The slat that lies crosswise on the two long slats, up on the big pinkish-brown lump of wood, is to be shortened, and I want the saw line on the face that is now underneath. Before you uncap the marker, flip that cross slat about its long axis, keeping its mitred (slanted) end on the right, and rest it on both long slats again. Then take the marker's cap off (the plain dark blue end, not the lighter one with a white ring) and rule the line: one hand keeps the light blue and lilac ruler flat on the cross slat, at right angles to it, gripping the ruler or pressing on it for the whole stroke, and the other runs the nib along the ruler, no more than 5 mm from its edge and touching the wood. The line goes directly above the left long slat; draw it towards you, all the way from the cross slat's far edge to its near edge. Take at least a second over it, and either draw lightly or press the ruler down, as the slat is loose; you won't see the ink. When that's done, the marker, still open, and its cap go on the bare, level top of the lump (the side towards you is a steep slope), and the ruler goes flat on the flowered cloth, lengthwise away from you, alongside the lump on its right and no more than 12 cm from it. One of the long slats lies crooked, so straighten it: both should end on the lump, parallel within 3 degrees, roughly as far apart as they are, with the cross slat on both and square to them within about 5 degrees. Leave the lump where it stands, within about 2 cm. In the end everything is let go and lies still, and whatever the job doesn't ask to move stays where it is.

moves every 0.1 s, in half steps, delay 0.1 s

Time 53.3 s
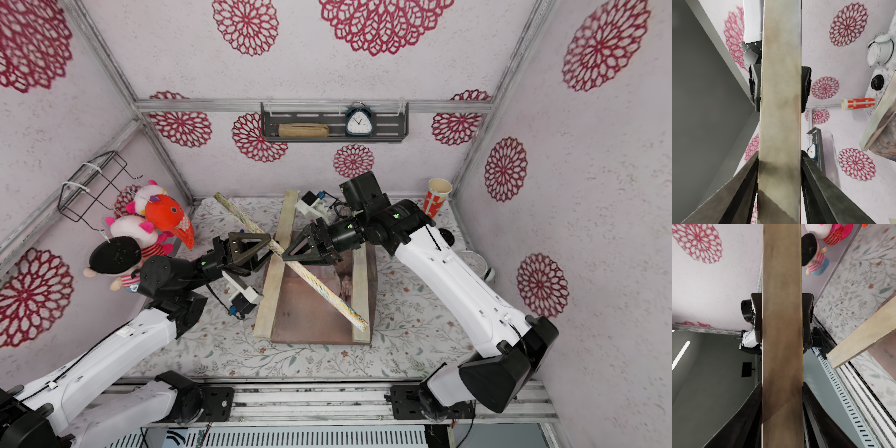C550 R478604314408531474523592531038 L470602325592472527519593532038

L500500500500498500508
L500500500500498500505
hold
hold
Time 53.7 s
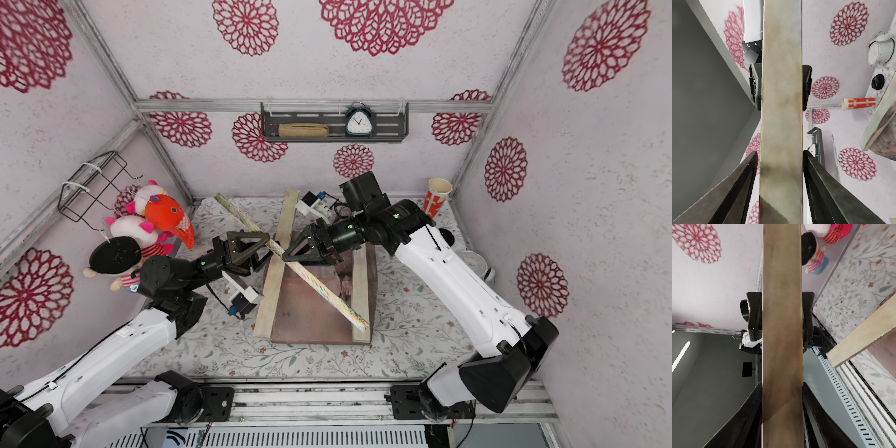C550 R478604314409531474523592530038 L470602325592472527519593532046

hold
L502504501
L491508500499500502520
L480512496499500502520
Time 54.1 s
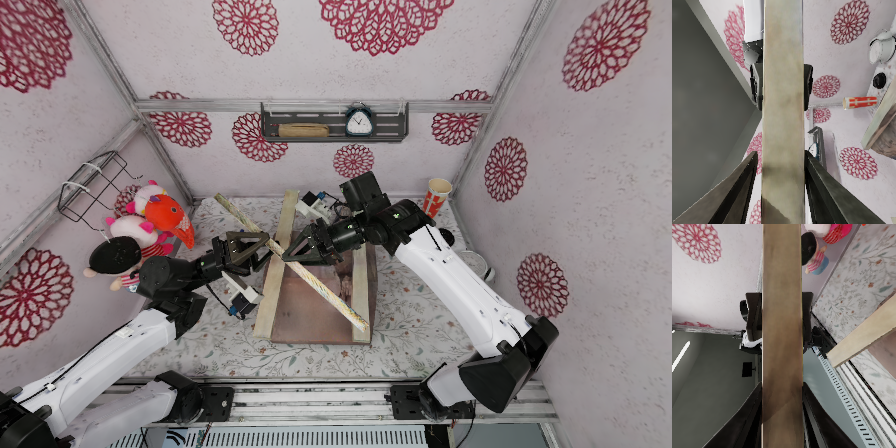C550 R478604314409531474523592530038 L470602325592472528519593533050

R499500506504500500490 L454520493493500501511
R499502511509500500490 L436530488486500501500
R498518533525500495490 L428534499465500497500
R498536554538500489490 L429532509450500496500
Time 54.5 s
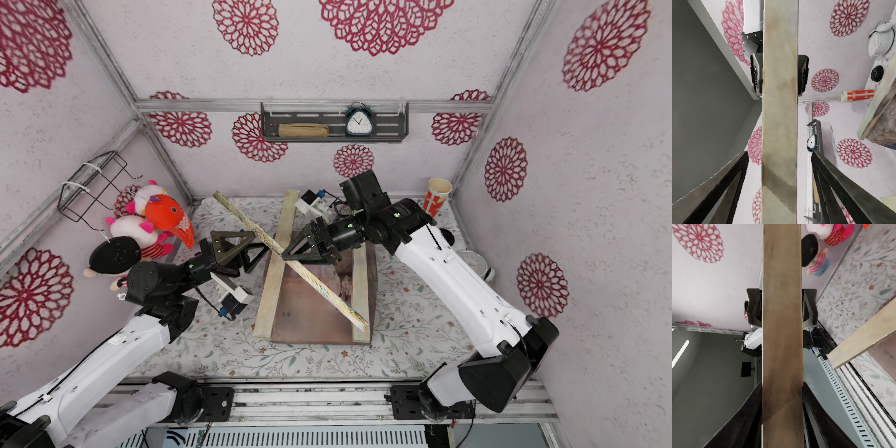C550 R477603315408531475522592533038 L462603326590472533517593532065

R503562583557498479490 L432532525429496489500
R513582602571498470490 L434540535413494485500
R527596606579490463490 L435544536403492477500
R536602601582484458490 L434544535399490473500
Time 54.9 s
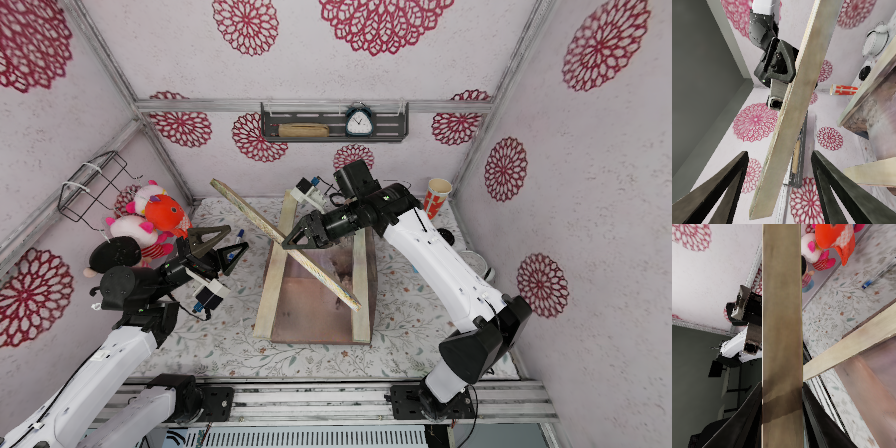C550 R476609327411543484527578557038 L449605330585477548522597508065

R548602592580474452490 L433542527400488466500
R556604585576466448490 L433542518400486462500
R565602574568460446490 L438544510405484458500
R572602564562454445490 L442544503408484455500
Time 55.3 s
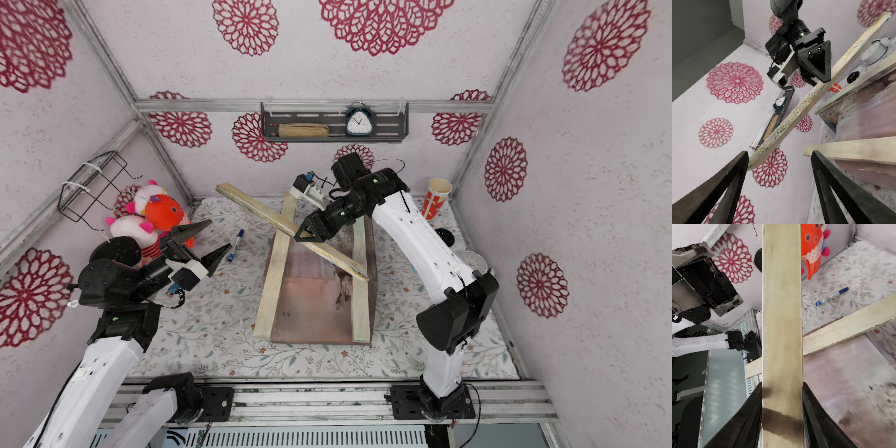C550 R480621342422563496531543585038 L437608334575489565537588472065

R576602553551450443490 L444546495411482450500
R578602545547448443490 L442546489413478446500
R568604530533456452490 L445548479415476443500
R559608516521464461490 L449546472417474439500
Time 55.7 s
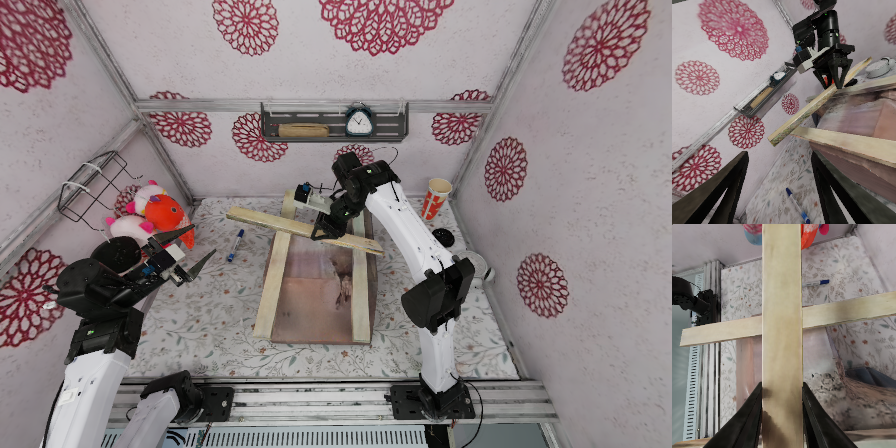C550 R488633353439579502516509598038 L427612333564501577560562450065

R544604503508478473490 L454546471421474437500
R531596501502486483490 L459546471422472433500
R521564500505494491490 L457550500426470439490
R513534500506498497490 L453554527427468447490
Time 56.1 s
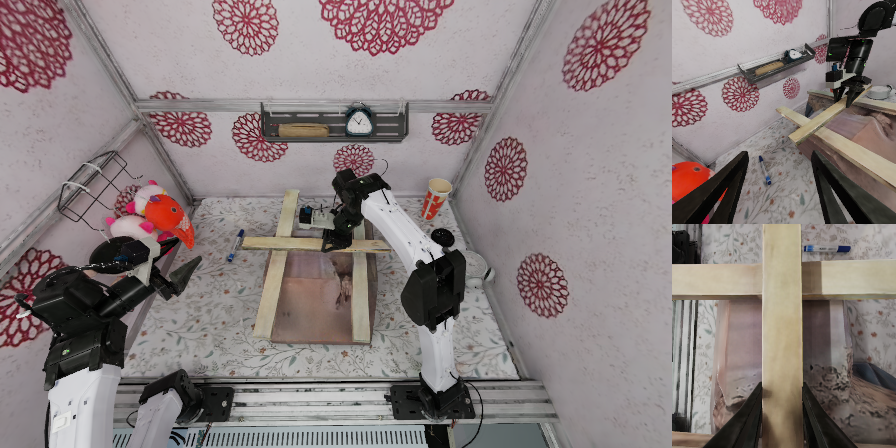C550 R493650354450587498504505600038 L419616329551513585581525448063

R512508499507500499490 L448568572428468461489
R514508496 L442578603428468473495
R513506493499500497506 L450588614432470486500
R515506490 L452588610440470497500
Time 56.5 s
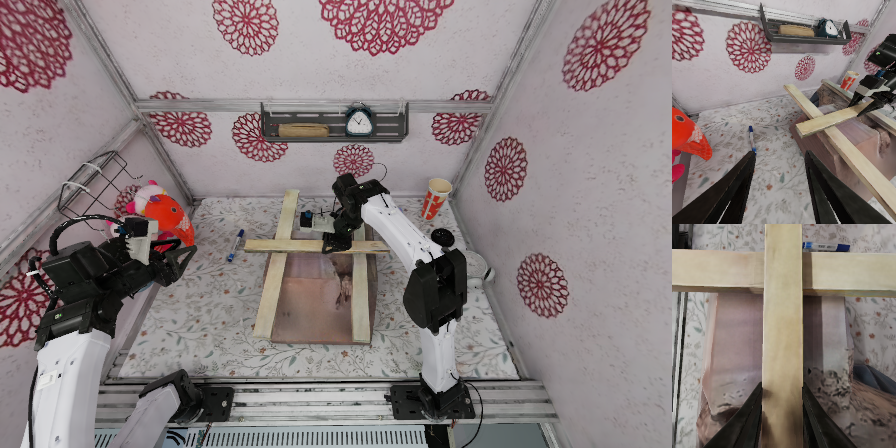C550 R493652355450586501503501600037 L412624338543532584590494457051

R516506488497500496524 L458596602446472507500
R517506486496502495524 L462598600449474514500
R524492486496502495524 L468614597449476518500
R528476490497502496510 L474628590447478522500
